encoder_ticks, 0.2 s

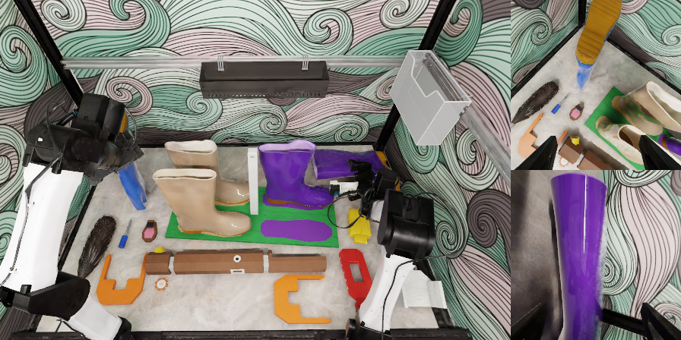R joints -18 122 61 38 -31 -102, 535 -386 74, 91 24 -33, 32 8 95, 91. L joints -17 93 128 -92 -24 -47, 333 279 381, 59 25 -76, 57 -80 18, 78. Camera -127 -56 888, 64 1 -77, 0 -100 -1
1842,3440,2746,2483,1699,887,91,1855,3107,3502,1007,1779,1511,78

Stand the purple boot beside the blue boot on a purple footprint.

1852,3461,2773,2477,1708,894,92,1855,3107,3502,1007,1779,1511,78
